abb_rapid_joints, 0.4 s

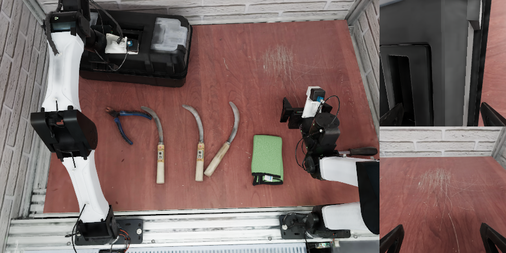R joints 3 89 17 52 3 1, 376 -302 92, 93 -3 -36, -2 -100 1, 95. L joints 2 134 138 -73 17 100, 531 279 176, 34 -27 -90, -91 13 -39, 95. Camera 10 50 915, 33 1 -94, -3 -100 -2
T_ROB_R: MoveAbsJ [2.5,88.9,16.7,52.2,3.4,1.0], vmax, fine, tool0;
T_ROB_R: g_MoveTo 94.6;
T_ROB_L: MoveAbsJ [2.4,133.9,138.2,-73.3,16.6,99.9], vmax, fine, tool0;
T_ROB_L: g_MoveTo 94.5;

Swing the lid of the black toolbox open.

T_ROB_L: MoveAbsJ [2.4,134.8,133.3,-67.5,18.7,99.7], vmax, fine, tool0;
